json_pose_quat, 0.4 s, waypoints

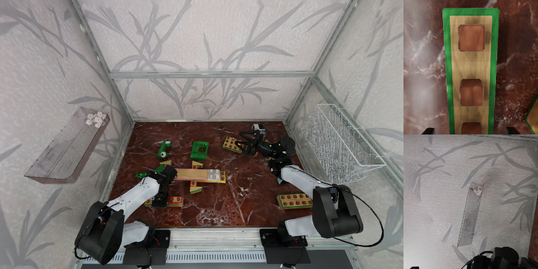R 343 -114 305, 37 92 11, 13 6 -99, 80. L 157 264 41, 2 17 -99, 100 -1 1, 51. Camera -116 56 886, 64 0 -77, -1 -100 -1
{"right": {"position": [0.343, -0.114, 0.305], "rotation": [0.722, -0.662, 0.095, -0.177], "gripper": 0.080}, "left": {"position": [0.157, 0.264, 0.041], "rotation": [0.056, -0.708, -0.701, -0.066], "gripper": 0.051}}

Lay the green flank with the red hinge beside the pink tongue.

{"right": {"position": [0.343, -0.114, 0.304], "rotation": [0.722, -0.661, 0.095, -0.177]}, "left": {"position": [0.157, 0.266, 0.032], "rotation": [0.061, -0.712, -0.697, -0.062], "gripper": 0.052}}
